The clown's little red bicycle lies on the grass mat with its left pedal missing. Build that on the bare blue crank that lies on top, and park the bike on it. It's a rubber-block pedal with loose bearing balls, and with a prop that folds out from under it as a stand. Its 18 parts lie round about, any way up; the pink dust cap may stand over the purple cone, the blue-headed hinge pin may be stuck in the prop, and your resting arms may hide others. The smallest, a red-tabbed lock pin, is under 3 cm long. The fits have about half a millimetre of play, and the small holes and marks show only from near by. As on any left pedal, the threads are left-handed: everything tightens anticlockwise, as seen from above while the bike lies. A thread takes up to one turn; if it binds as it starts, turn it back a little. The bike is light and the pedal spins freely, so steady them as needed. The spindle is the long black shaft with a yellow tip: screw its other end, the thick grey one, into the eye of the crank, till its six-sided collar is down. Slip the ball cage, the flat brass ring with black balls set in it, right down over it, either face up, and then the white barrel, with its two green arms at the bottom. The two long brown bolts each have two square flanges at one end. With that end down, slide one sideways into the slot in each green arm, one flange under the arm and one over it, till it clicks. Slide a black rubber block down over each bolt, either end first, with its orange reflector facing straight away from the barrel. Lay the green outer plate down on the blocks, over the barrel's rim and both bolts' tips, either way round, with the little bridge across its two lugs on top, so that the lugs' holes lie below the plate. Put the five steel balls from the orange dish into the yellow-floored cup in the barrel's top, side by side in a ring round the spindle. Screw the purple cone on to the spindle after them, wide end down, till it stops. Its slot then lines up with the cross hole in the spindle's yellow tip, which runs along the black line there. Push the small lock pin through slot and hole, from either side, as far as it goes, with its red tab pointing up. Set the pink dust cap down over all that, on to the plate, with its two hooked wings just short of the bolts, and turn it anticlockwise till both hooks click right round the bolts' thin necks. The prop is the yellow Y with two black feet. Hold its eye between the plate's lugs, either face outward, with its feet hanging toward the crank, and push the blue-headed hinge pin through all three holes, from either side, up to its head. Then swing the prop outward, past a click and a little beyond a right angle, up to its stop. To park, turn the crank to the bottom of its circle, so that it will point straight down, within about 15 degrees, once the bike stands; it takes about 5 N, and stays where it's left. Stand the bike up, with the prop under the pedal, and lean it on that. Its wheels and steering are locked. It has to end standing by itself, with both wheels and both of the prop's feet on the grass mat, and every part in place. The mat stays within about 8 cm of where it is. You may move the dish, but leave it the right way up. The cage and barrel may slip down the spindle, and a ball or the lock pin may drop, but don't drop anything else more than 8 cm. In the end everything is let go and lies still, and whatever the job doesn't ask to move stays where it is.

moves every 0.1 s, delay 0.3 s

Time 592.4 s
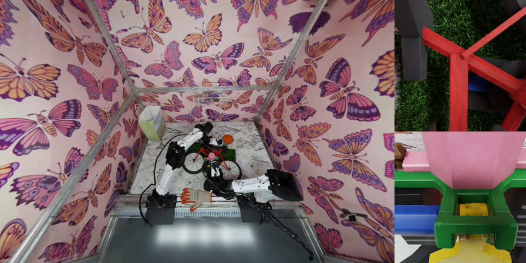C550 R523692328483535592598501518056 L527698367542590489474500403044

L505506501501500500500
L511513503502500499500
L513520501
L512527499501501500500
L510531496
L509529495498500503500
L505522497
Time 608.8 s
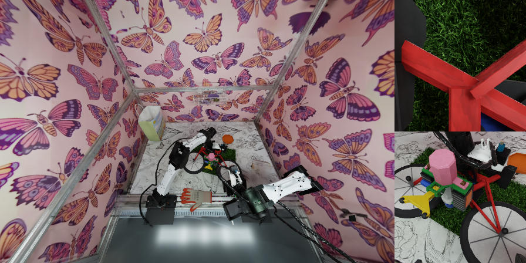C550 R539657302476554581595498530070 L533711367541590490473501404018

R504489503507494506500
R502489503506495506500
R499490503505497505500
R498490503504499505500
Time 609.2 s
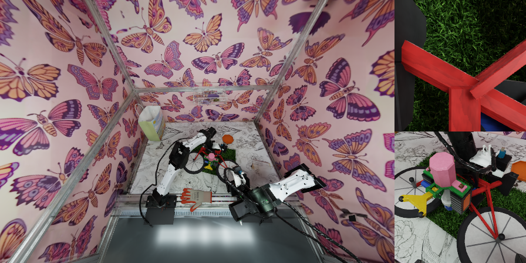C550 R543656302469550581593498537070 L533711367541590490473501404018

R497490502503499505500
R497491502503499505500
R497491502503499505500
R498492502503499505500
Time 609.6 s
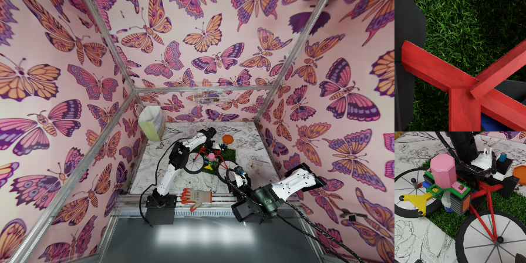C550 R544656302466548581592497540070 L533711367541590490473501404018

R498494502502500504500
R499497501
hold
hold
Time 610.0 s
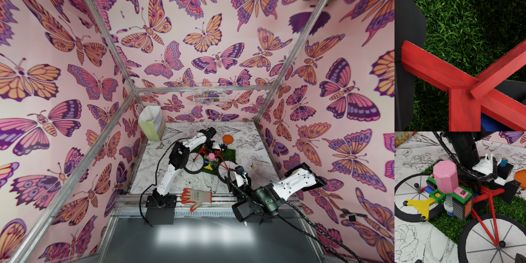C550 R543654303464545582591499540070 L533711367541590490473501404018

hold
hold
L498496498499500501490
L495491495498500502490
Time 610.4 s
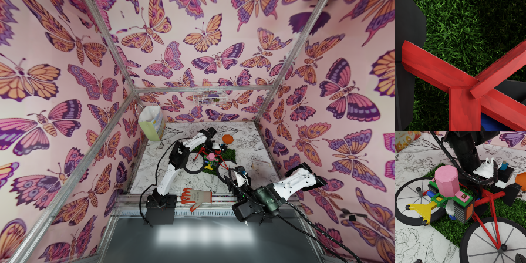C550 R543653303463544582591500540070 L533711366541591490473501404018

L496475499503500501490
L498459503508500500490
L501442509516500496490
L503427514524500493490
L504419514529500489490
L505420511530501487490
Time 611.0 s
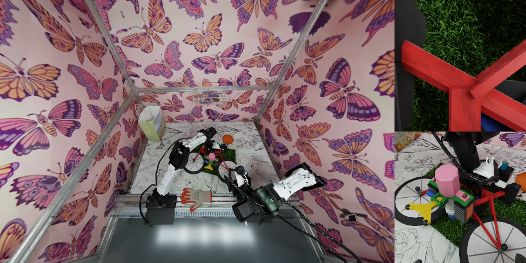C550 R543654303464544582591500540070 L532709367540591491474502404018

L504429507531502487490
L504437507532502488490
L504439510533502489490
L506434513534502488490
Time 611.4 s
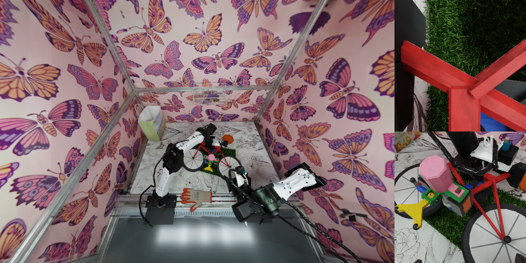C550 R543654303464544582592500540070 L532693369544589512476525406018

L508427517537501486490
L508421518538501485490
L509430518532501486490
L509428519533501485490
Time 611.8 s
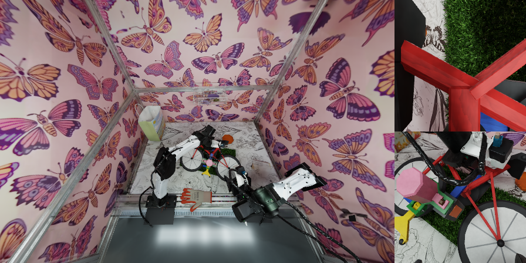C550 R543654303464544582592500540070 L530686367547584526475541412018

L509427519535500484490
L507424517538500484490
L508427517533500485490
L511430518528500485490
